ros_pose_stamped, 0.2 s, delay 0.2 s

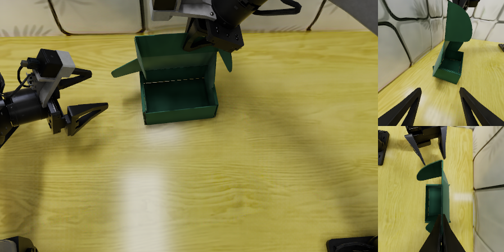R 345 34 188, 2 53 -84, 100 7 6, 2. L 311 208 105, 40 -87 -28, -91 -42 0, 74. Camera -15 83 642, 42 -8 -91, -7 -100 6
right_pose: {position: {x: 0.3450, y: 0.0337, z: 0.1882}, orientation: {x: -0.647, y: -0.709, z: -0.211, w: 0.182}}
right_gripper: {position: 0.0019}
left_pose: {position: {x: 0.3106, y: 0.2085, z: 0.1050}, orientation: {x: 0.672, y: -0.432, z: 0.506, w: 0.324}}
left_gripper: {position: 0.0741}

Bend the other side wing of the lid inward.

right_pose: {position: {x: 0.3450, y: 0.0337, z: 0.1882}, orientation: {x: -0.648, y: -0.709, z: -0.211, w: 0.182}}
right_gripper: {position: 0.0000}
left_pose: {position: {x: 0.3411, y: 0.1980, z: 0.1194}, orientation: {x: 0.660, y: -0.438, z: 0.504, w: 0.344}}
left_gripper: {position: 0.0753}
